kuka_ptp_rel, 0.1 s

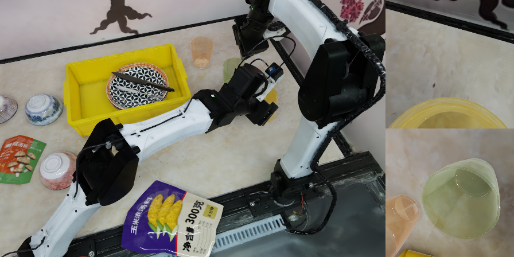R joints -1 99 94 -66 0 90, 389 -315 186, 32 -1 -95, -95 3 -32, 45. L joints -69 142 123 -14 2 0, 240 -333 125, 28 -79 -54, -94 -33 0, 72. Camera -112 -12 711, 48 -15 -87, -29 -96 0

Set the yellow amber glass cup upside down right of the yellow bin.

R: GRIP(46.1)
L: PTP_REL {A1 -0.01, A2 0.21, A3 -0.12, A4 0.50, A5 -0.03, A6 0.04}
L: GRIP(31.1)
